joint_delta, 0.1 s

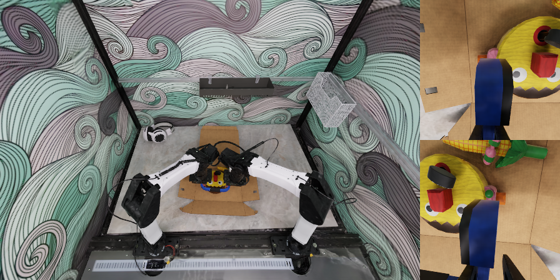R joints 47 102 81 -58 0 49, 251 -35 111, 13 14 -98, -3 -99 -14, 25. L joints -38 97 77 -64 -4 -36, 263 108 112, 12 0 -99, -6 -100 -1, 10. Camera -128 62 890, 65 0 -76, -1 -100 -1

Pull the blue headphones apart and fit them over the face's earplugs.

R496499498479515500475 L503501502492499497490
